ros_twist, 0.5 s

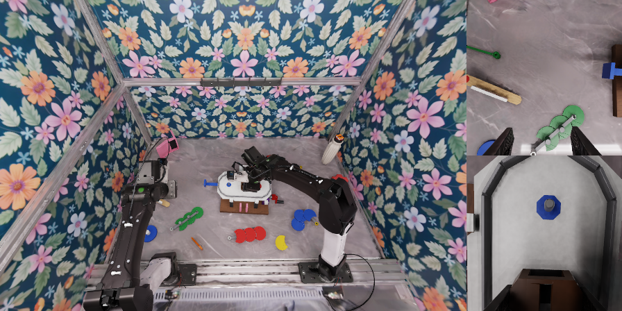R 342 0 117, 22 33 -92, 98 -6 21, 58. L 269 315 212, 57 0 -82, 1 -100 1, 53. Camera -119 62 883, 64 -1 -77, -1 -100 0

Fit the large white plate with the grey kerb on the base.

right_twist: {linear: {x: 0.001, y: -0.001, z: -0.012}, angular: {x: 0.02, y: 0.13, z: 0.00}}
right_gripper: {position: 0.043}
left_twist: {linear: {x: 0.000, y: 0.000, z: 0.000}, angular: {x: 0.00, y: 0.00, z: 0.00}}
left_gripper: {position: 0.054}
